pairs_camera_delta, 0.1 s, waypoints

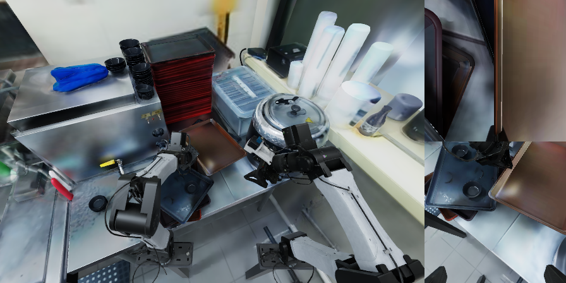R 138 89 630, -63 21 75, 47 -66 58, 86. L -83 75 871, 33 8 94, 66 -73 -17, 2. Camera 829, 2 -65 -76

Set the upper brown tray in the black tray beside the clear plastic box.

R: position x=+0 y=+1 z=+0 rotation rx=-0.6 ry=-0.2 rz=+0.1 grip=+1 | L: position x=-5 y=-59 z=+22 rotation rx=+7.5 ry=-5.2 rz=-7.0 grip=-2
